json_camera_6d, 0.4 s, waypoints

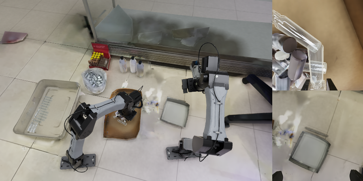R 291 -21 799, -2 9 100, 99 -10 3, 92. L -52 175 1002, 2 53 85, 80 50 -33, 23. Camera 989, -2 -52 -85
{"right": {"position": [0.291, -0.021, 0.799], "rotation": [-0.099, -0.992, 0.084, 0.995, -0.097, 0.027], "gripper": 0.092}, "left": {"position": [-0.052, 0.175, 1.002], "rotation": [0.598, -0.687, 0.412, 0.801, 0.500, -0.328], "gripper": 0.023}}

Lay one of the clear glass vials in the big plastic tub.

{"right": {"position": [0.291, -0.021, 0.799], "rotation": [-0.099, -0.992, 0.083, 0.995, -0.097, 0.027], "gripper": 0.092}, "left": {"position": [-0.051, 0.179, 1.012], "rotation": [0.598, -0.684, 0.419, 0.801, 0.504, -0.322], "gripper": 0.022}}
